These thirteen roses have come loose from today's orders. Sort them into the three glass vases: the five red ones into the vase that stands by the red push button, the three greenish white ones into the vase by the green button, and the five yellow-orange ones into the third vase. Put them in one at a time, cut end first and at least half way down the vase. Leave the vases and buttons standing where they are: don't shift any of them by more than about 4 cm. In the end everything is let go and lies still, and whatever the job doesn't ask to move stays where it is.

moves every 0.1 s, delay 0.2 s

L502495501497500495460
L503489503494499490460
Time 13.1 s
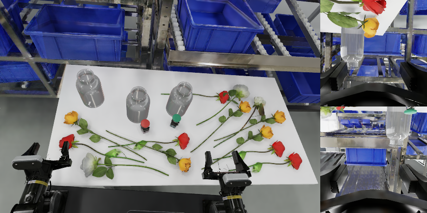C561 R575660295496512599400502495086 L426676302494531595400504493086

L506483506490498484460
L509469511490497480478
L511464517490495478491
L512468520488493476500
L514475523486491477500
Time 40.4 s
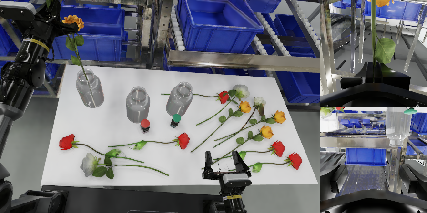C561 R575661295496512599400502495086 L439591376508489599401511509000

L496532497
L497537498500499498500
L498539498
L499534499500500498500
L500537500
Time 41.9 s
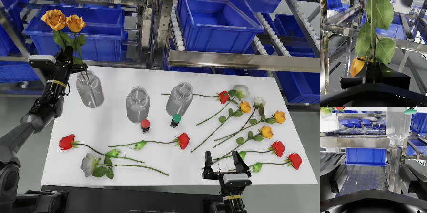C561 R575661295496512599400502495086 L437632375506491599402519508000

L504512497
L505512497499502499500
L505513497
L505514498
L506514497
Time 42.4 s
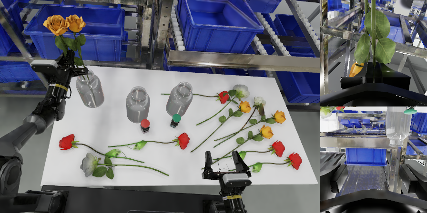C561 R575661295496512599400502495086 L437636375506491599402520508000

L506510497498502499540
L506507497498502499540
L506505497499502500536
L506505497499502500516
L506505497499502500505
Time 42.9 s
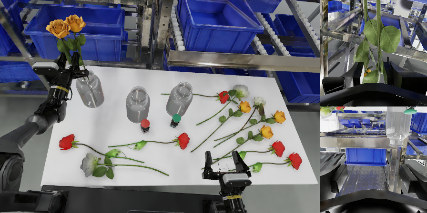C561 R575661295496512599400502495086 L437638375506491599402521508037

L505504498
L503502499
hold
hold
hold
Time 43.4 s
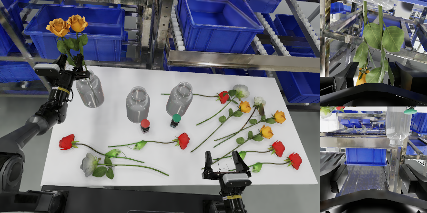C561 R575661295496512599400502495086 L438640375507492599403521509047

hold
hold
R502496503495502502460 L499501485
R504493506490503503460 L499503470499500500500
R506486512484506506460 L497501450498499500500
R509477518481508508479 L495497438498499500500
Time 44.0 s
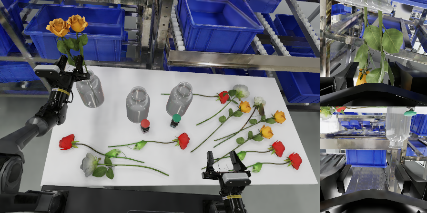C561 R575662296496516599400502496061 L438641372508493599403521509047

R511477526479510510492 L491498434495498500500
R512480531477512511500 L487503435491496500500
R514487537476513511500 L484511438488495500500
R515492540475514511500 L482518440485494500500
R518500543475515510500 L482528443484493500500
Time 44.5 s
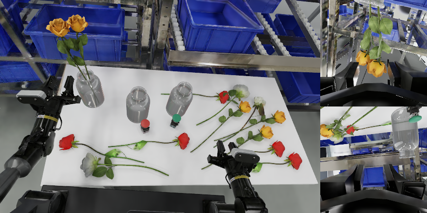C561 R579657304503545589401489509031 L435637345507495600403521508047

R520506544475516509500 L485535445483494500500
R522514544475517509500 L488541451483494499500
R524519543475517508500 L489544455482494499500
R525526540475517507500 L491545463483495498500
R526531537475518507500 L493544468484495498500
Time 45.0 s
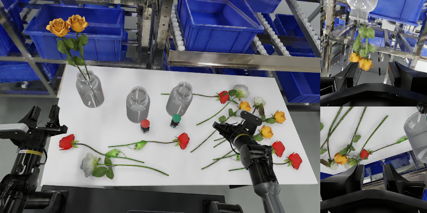C561 R587663323510577563408482536031 L428644320499508600402521497047

R526535530476517506500 L495540476486496498500
R526537524477517505500 L496537481487497498500
R524533515479515504500 L498527490489498499500
R522529510481514503500 L499520497491499499500
R518520503484511502500 L499514502492499499500
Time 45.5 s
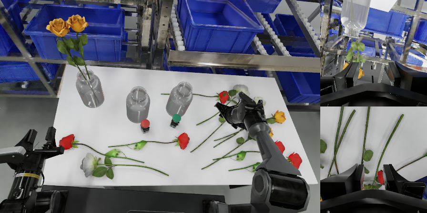C561 R596682339511595530422490561031 L426654306493518598403521490047

R515514499487509502500 L499512503493499499500
R511500494492506500500 L499512503493500499500
R507488492495504499500 L499512503493500499500
R504480491497502499500 L499511503494500499500
R504478491 L499507502496500499500
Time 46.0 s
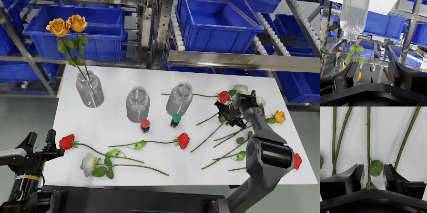C561 R602697343509599512430498572031 L425656306493520598403521489047

R504478490 L499504501
R504479489
R503480490
R502485493
R501492495
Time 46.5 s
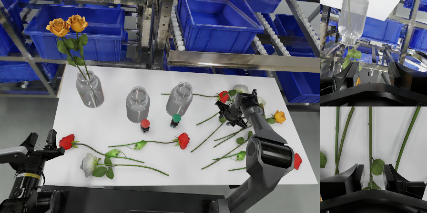C561 R602695343509599510431499573031 L425658306492524597403521487047

R500497497
hold
hold
hold
hold
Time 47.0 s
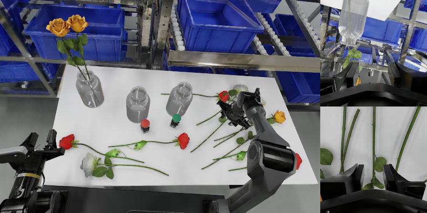C561 R602692341510599509431500573031 L425658306492524597403521487047

hold
hold
hold
hold
hold
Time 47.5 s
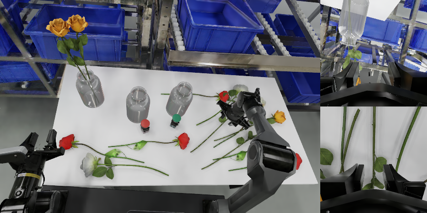C561 R602692341510599509431500573031 L425658306492524597403521487047

R501508501
R502516502
R503525504
R503533503
R502528501
